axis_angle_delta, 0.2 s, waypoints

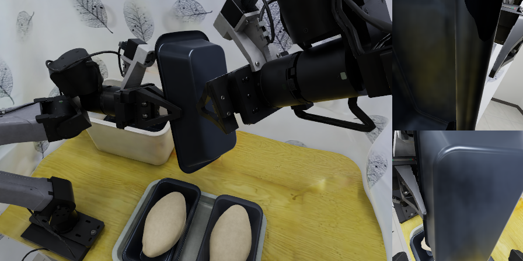R 134 -39 451, 35 70 -62, 87 -49 -7, 91. L 124 43 403, -5 -99 15, -92 11 38, 7. Camera -179 -108 692, 66 25 -70, 35 -94 0

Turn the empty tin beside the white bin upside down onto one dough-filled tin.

right position: 0.1 0.4 2.1; rotation: 0.89 -0.43 0.16 6.2; gripper: 9.2
left position: -1.0 0.5 2.9; rotation: -0.74 -0.67 -0.01 7.7; gripper: 0.0
